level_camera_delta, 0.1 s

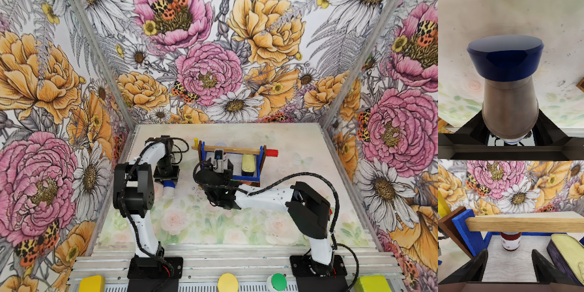R 2 704 488, 8 23 97, 100 0 -8, 72. L -226 834 454, 1 99 -13, 100 -1 0, 54. Camera 889, 0 78 63, 100 0 0

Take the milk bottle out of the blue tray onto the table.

R502501499500501499499 L499495489495500501489
